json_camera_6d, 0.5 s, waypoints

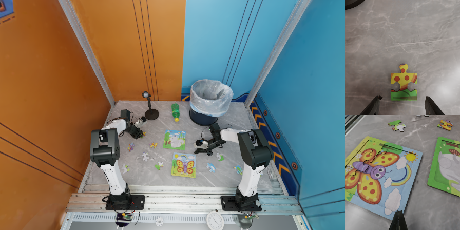R 152 239 909, -78 52 34, -24 -75 61, 0. L -233 127 1008, 32 33 89, 69 56 -45, 53. Camera 897, -1 -64 -77
{"right": {"position": [0.152, 0.239, 0.909], "rotation": [-0.579, -0.399, -0.711, -0.236, -0.753, 0.614], "gripper": 0.000}, "left": {"position": [-0.233, 0.127, 1.008], "rotation": [0.646, -0.761, 0.051, 0.695, 0.559, -0.452], "gripper": 0.053}}

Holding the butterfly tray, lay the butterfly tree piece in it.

{"right": {"position": [0.152, 0.245, 0.913], "rotation": [-0.582, -0.401, -0.707, -0.239, -0.747, 0.620], "gripper": 0.000}, "left": {"position": [-0.234, 0.138, 1.018], "rotation": [0.644, -0.761, 0.079, 0.703, 0.548, -0.453], "gripper": 0.053}}
